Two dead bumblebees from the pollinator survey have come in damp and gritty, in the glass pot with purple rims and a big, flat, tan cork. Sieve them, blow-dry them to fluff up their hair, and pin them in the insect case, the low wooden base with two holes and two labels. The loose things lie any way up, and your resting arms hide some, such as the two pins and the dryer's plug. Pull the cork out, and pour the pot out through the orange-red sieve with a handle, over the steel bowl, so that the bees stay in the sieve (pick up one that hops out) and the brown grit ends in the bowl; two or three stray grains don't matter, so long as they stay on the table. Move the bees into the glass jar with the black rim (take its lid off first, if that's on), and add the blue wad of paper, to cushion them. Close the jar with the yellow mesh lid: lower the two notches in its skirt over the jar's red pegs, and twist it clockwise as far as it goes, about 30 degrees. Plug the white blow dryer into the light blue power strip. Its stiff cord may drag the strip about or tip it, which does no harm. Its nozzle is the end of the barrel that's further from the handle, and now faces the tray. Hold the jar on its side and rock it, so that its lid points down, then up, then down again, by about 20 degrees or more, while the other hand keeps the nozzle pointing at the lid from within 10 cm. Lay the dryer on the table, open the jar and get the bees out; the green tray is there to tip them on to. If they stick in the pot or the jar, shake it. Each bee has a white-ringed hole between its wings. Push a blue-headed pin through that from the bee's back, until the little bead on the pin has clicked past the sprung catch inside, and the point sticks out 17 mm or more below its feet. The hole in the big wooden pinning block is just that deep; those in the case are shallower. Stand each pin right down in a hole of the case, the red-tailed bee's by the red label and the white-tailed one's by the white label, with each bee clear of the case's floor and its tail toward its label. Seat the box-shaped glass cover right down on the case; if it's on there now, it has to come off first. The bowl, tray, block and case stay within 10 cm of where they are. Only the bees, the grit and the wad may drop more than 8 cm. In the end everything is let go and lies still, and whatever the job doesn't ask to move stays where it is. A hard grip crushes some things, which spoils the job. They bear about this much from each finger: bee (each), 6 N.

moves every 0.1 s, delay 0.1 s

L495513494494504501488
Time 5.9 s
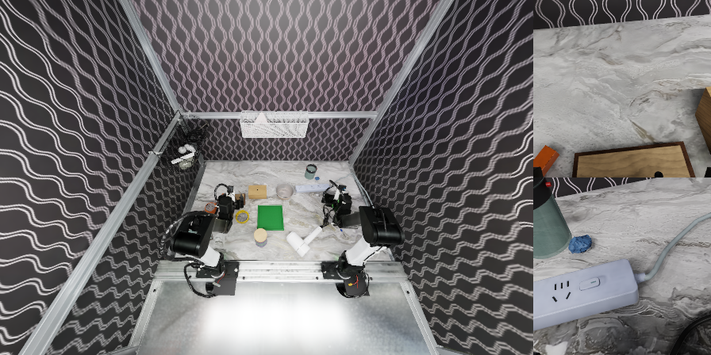C551 R599707383509541591598515484094 L448701380499536593600509498093

L490525488487508502488
L481524485481511503481
L476517484478514503487
L476505487478516502481
L479499491478519502487
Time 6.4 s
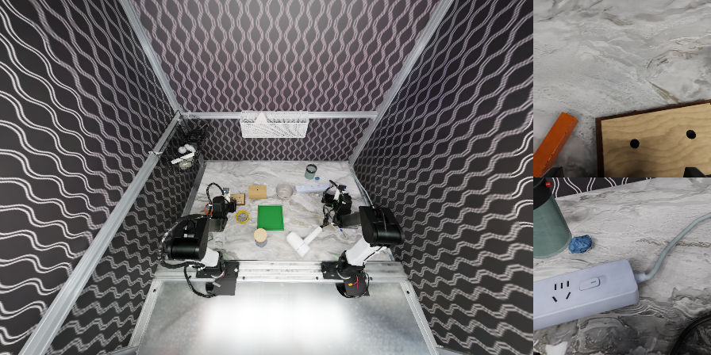C551 R599707383509541591598515484094 L439707376502551586599510491067

L480502490476520502484
L480506486474520501490
L491508485479516500495
L493511485479516499500
L494514484479515498500
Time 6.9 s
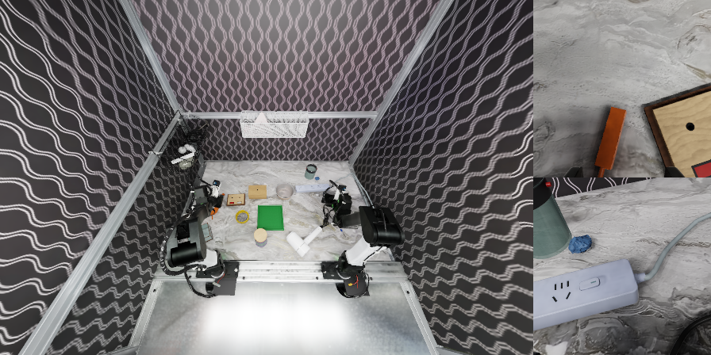C551 R599707383509541591598515484094 L427703377511569572596511474048

L487509489481513498500
L488504491485511499500
L493504491487510498500
L497504491489509498500
L496504493490507498500
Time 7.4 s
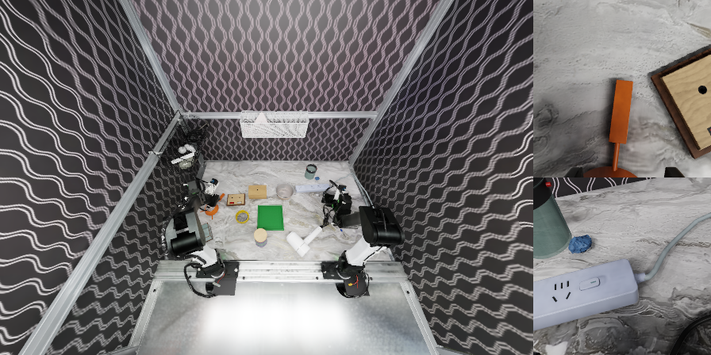C551 R599707383509541591598515484094 L421704376518581557592507462048

L496502494491506498500
L495501496492506497500
L494500496493505497500
L496501496494504497500
L500501495495503497500
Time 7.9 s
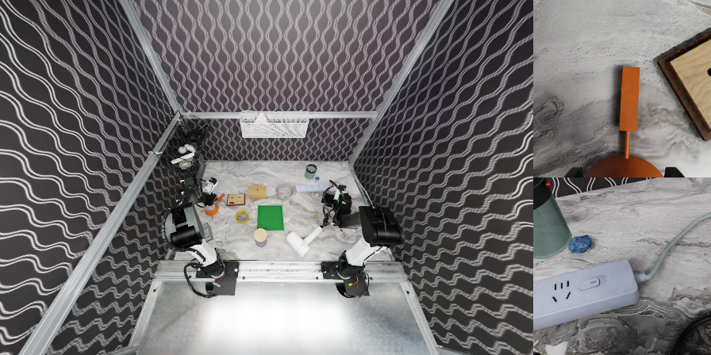C551 R599707383509541591598515484094 L417705376520585548590504456048

L503501495497502497500
L503500496498502497500
L502500498498501497500
L502500498498501497500
L502499499499501497500
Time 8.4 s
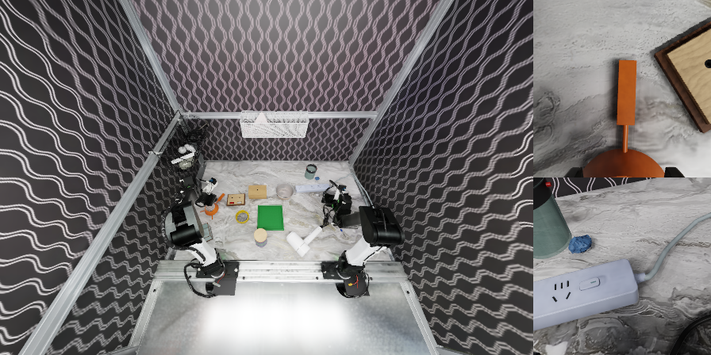C551 R599707383509541591598515484094 L418705375521586546589502455048

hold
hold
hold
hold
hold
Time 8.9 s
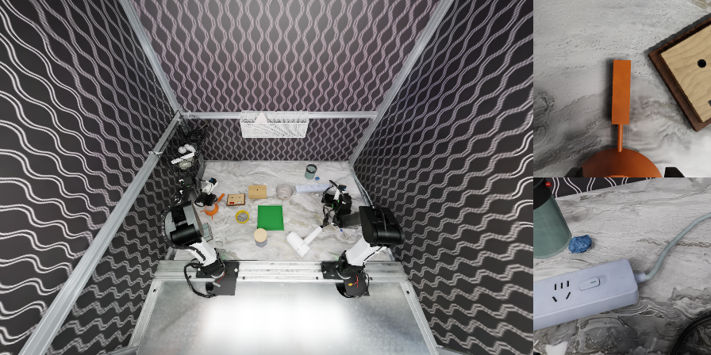C551 R599707383509541591598515484094 L418705375523586545589500454048

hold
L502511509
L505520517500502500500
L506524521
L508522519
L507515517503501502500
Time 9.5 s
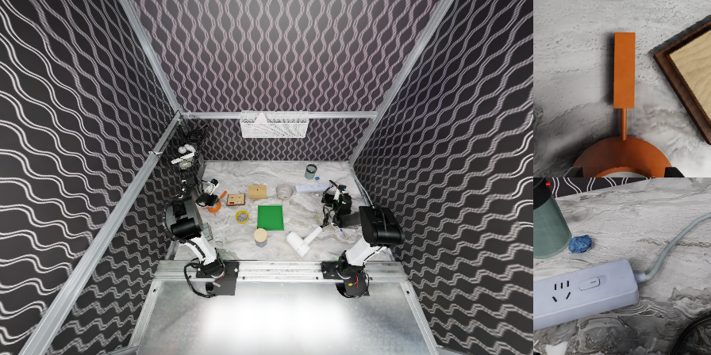C551 R599707383509541591598515484094 L419713378526587542588497452048

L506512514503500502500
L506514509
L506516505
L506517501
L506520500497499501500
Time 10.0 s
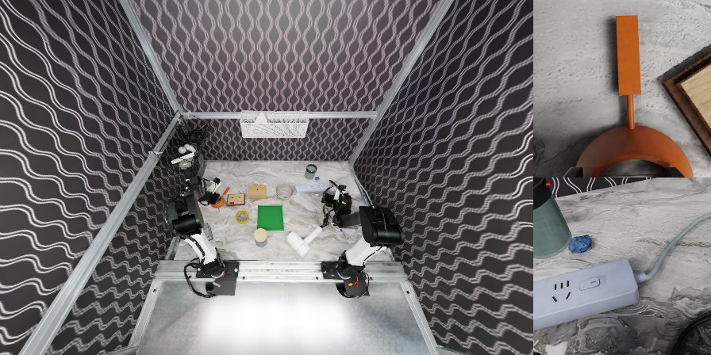C551 R599707383509541591598515484094 L420714383525585546587501451048

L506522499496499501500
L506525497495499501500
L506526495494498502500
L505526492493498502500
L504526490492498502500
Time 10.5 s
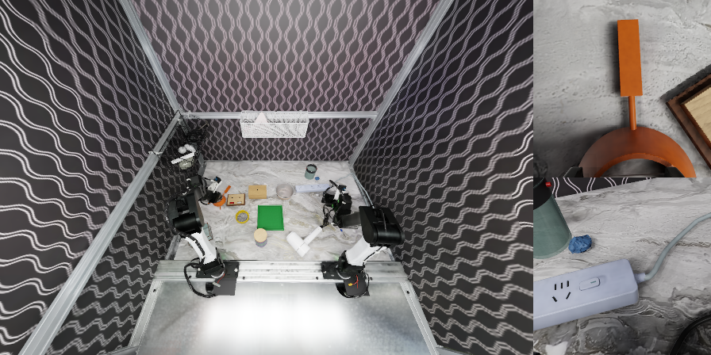C551 R599707383509541591598515484094 L421714386527582550587502450048

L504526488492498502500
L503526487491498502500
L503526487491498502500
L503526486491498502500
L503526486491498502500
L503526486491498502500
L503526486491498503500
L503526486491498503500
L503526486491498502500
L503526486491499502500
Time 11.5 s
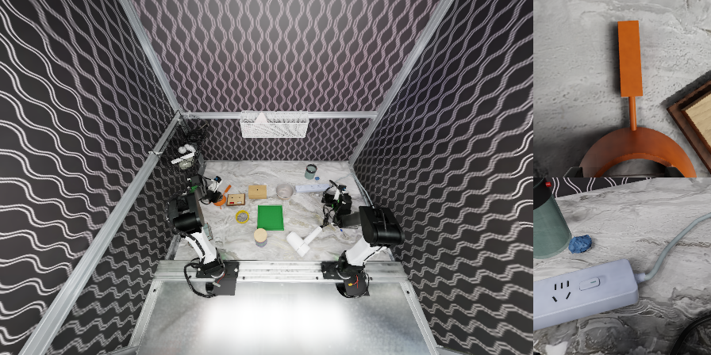C551 R599707383509541591598515484094 L422713387527582551587502451048

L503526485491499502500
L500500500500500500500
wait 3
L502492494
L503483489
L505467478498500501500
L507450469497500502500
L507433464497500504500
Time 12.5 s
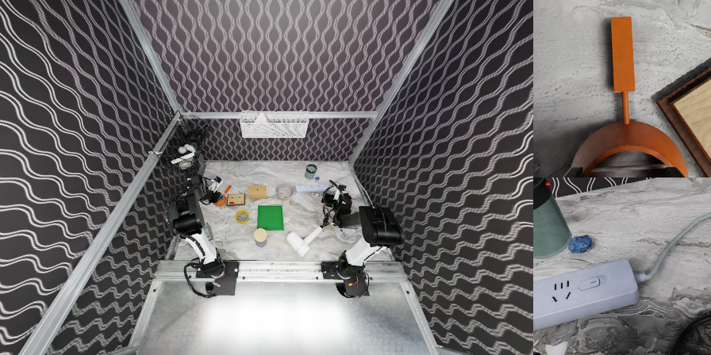C551 R599707383509541591598515484094 L423711384528583548587500451048

L507425461497500505500
L507424460496500505500
L508427456494500504500
L509430454490499505500
L511430454488499505500
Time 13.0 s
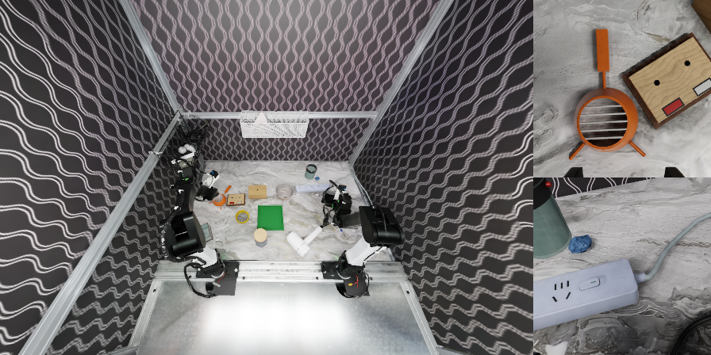C551 R599707383509541591598515484094 L425681371523586545587502451048

L513434467484499507500
L516439477482499508500
L515468496480498507500
L511499508479495506500
L507518515478494506500
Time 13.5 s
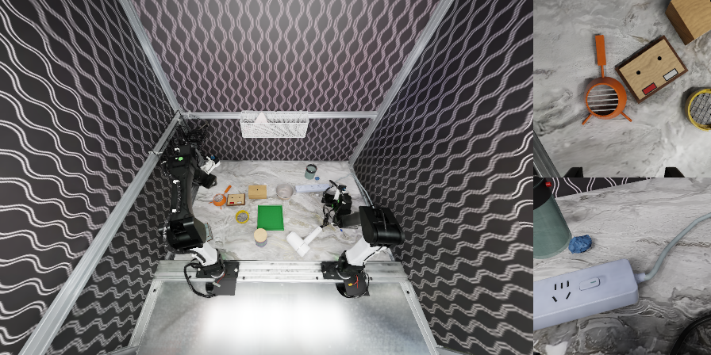C551 R599707383509541591598515484094 L430660371516593534586504448048

L504523519483494506500
L501522521489495506500
L499523519492495506500
L498515514496496505500
L498517517498496505500
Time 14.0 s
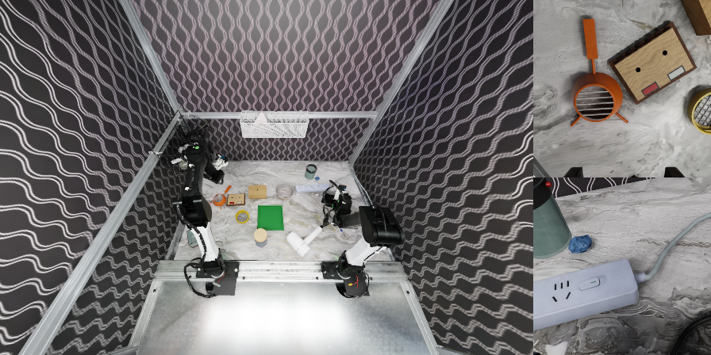C551 R599707383509541591598515484094 L433672381510599514587498450048

L498519519499497504500
L498525525499497504500
L498520522500498504500
L498521522500498504500
L498521522501498504500
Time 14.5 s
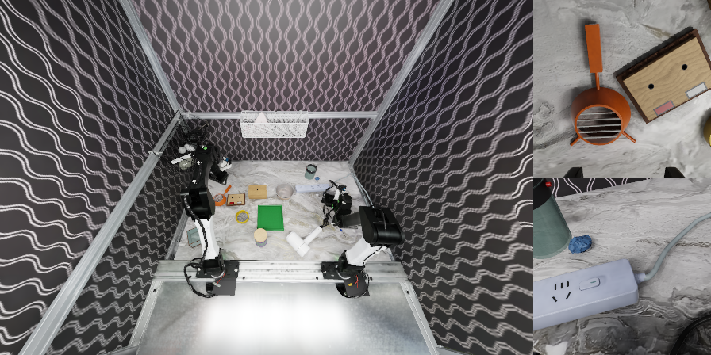C551 R599707383509541591598515484094 L433685388507600507588497452048

L497523524501498504500
L497519520501498503500
L497516518501498503500
L497510516502498503500
L498508516503499503500
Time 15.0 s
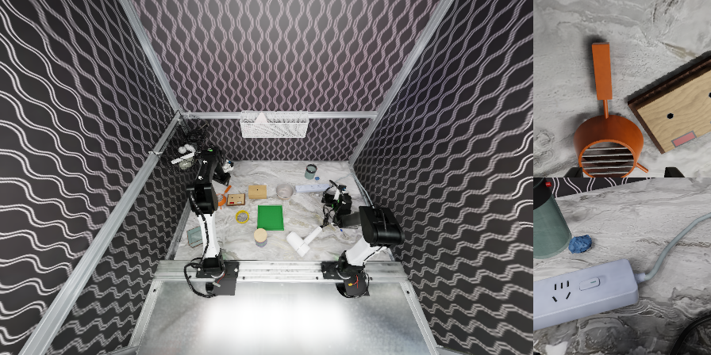C551 R599707383509541591598515484094 L433696395504600503588498453048

L499508514502499503500
L499506511502499502500
L499504510502498502500
L498502509502498502500
L498501509502499502500
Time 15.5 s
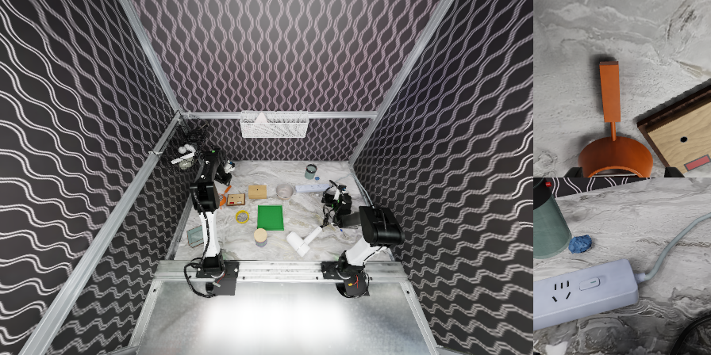C551 R599707383509541591598515484094 L433701398503600503588498453048

L499501509
L499502507501499502500
L499500506
L499497504
L499495503
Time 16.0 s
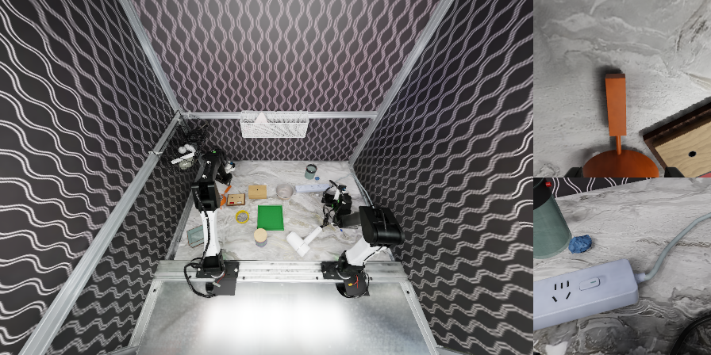C551 R599707383509541591598515484094 L432704400503600503588499453048

L499494502
L499493502
L499494502
L500494501
L500496500
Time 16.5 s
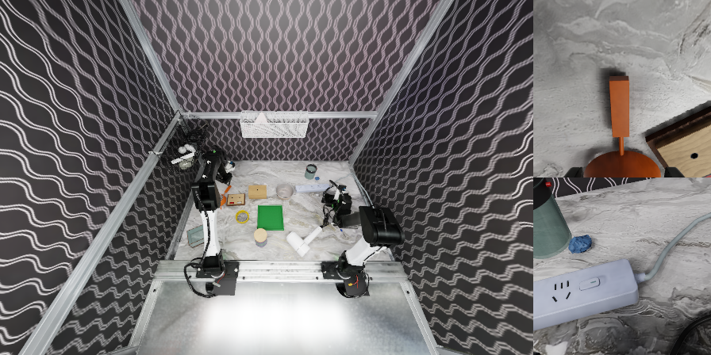C551 R599707383509541591598515484094 L432703401502600504588500453048

L500498499
L500498499
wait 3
L500505500
L499511500499499501500
L499515499
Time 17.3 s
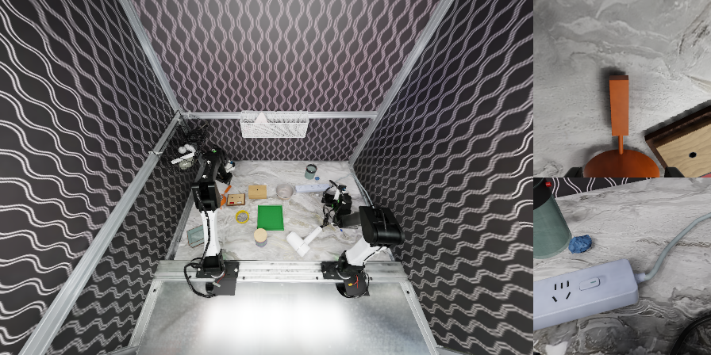C551 R599707383509541591598515484094 L432703401502600504589500454048

L499517499
L499517499
L500513501
L500512502500500500500
L500512501
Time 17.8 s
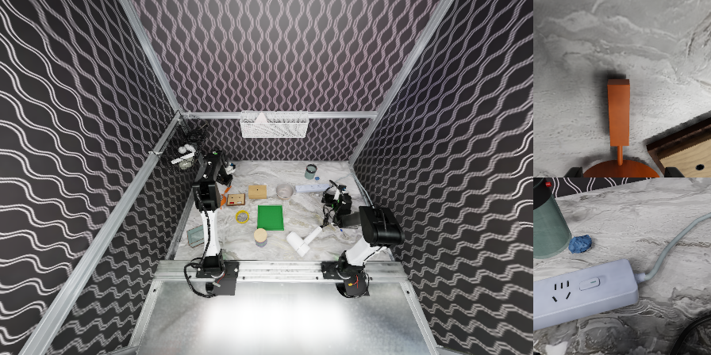C551 R599707383509541591598515484094 L432708401501600502589500454048

L500512501
L500512499
L500510499
L500508499
L500507499
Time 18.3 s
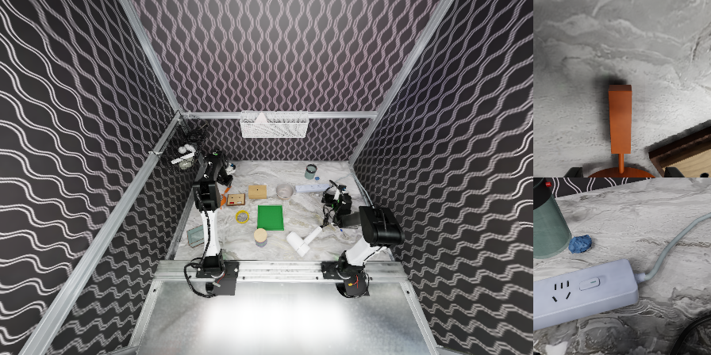C551 R599707383509541591598515484094 L432709401501600503589500454048

L500507499
L500507499
L500506498
L500505499
L500503499
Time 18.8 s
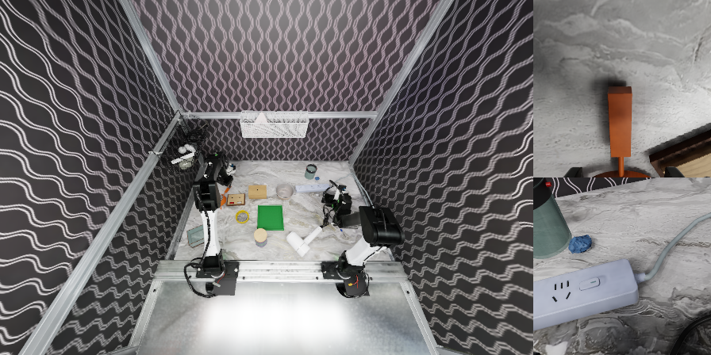C551 R599707383509541591598515484094 L432711401501600502589500454048

hold
L500508501499499500500
L499514501
L499519502
L499519501
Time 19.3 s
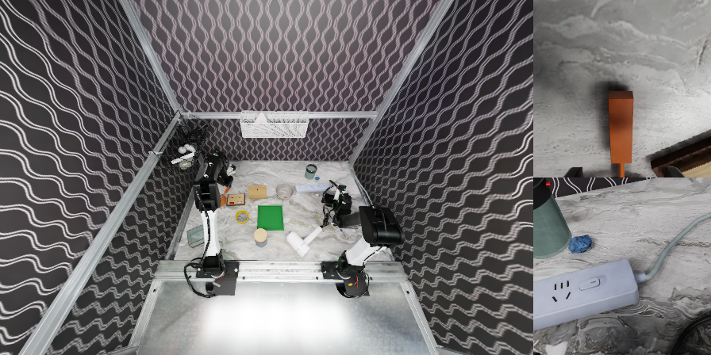C551 R599707383509541591598515484094 L432713401501600502589500455048

L500516501
L500512501
L500510501
L500509500
L500509500
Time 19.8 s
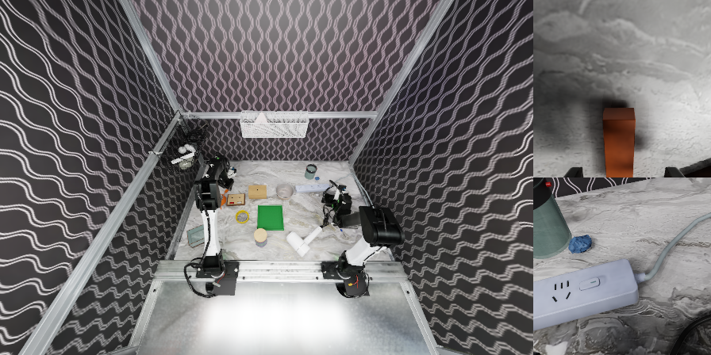C551 R599707383509541591598515484094 L432718401501600501589499455048

L500507500
L500503502
L500500502
L500499502
hold
